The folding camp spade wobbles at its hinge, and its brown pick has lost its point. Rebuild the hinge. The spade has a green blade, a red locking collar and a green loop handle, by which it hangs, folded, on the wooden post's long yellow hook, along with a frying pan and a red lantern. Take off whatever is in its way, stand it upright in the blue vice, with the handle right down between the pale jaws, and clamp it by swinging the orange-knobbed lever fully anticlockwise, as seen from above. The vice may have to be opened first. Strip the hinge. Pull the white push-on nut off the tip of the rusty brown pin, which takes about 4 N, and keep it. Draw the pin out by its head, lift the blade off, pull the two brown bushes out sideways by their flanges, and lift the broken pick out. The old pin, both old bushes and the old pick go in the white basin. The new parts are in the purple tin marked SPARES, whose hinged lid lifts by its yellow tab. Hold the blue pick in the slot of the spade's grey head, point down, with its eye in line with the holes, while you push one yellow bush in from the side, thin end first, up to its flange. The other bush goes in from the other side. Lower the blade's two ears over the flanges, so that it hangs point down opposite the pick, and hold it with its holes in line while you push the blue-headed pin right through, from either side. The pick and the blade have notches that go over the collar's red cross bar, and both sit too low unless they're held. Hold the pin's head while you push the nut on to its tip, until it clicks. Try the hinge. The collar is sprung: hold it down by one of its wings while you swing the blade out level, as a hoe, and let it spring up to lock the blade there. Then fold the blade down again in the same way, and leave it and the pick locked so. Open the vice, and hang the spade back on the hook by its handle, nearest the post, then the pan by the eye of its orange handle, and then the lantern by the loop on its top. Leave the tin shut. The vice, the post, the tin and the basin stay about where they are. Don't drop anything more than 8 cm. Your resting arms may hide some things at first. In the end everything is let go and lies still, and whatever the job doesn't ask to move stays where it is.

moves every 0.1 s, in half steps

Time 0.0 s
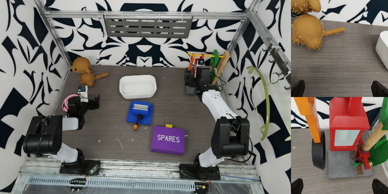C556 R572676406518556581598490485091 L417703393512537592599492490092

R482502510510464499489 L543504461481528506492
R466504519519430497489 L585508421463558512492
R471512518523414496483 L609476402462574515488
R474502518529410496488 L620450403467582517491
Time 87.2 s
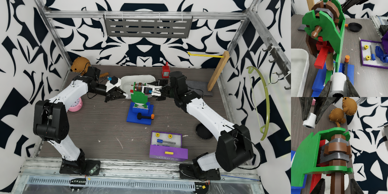C556 R501665380426542552510430571034 L473678373591542498498500400021

L511594426498488585490
L517602426495486588490
L519600432495484588490
L516596437497482586490
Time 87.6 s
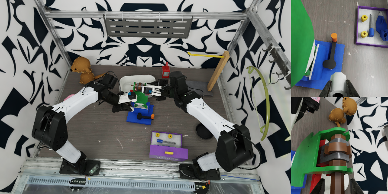C556 R501665380426542552510430571034 L481691360565576497495500400021

L512592441499480582490
L507592445499480582490
L508590449499480582490
L521582452502484577490
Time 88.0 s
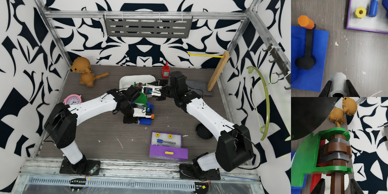C556 R501665380426542552510430571034 L488704350535594497495499400021

L531576451502490571490
L523578460503490557490
L509580471502488544490
L500500500500500500490
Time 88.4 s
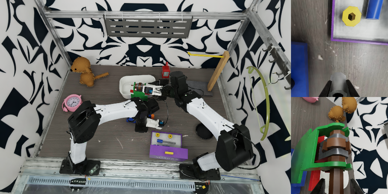C556 R502666381427543553510430571033 L497717343507600498492499400021

R490494492 L500500500500500500490
R490492492 L500484500499502493490
R492492494 L497486497
R495492494 L496486496
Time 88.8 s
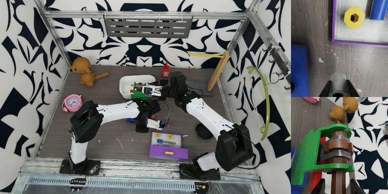C556 R502666380427544552510431571033 L497718343507600499491500400021

R496492496 L496486496
R496492496 L495486494
R496492496 L495486494
R496492496 L484494488499498501490
R497492497 L475504482500496508490
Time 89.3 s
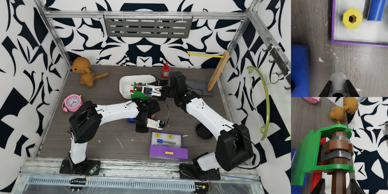C556 R501666380427544552510431571033 L497717343508600499491500400021

R497492497 L470516476498496513490
R499492499 L469522474499498514490
R499492499 L473520479499498514490
R499492499 L480518483502498511490
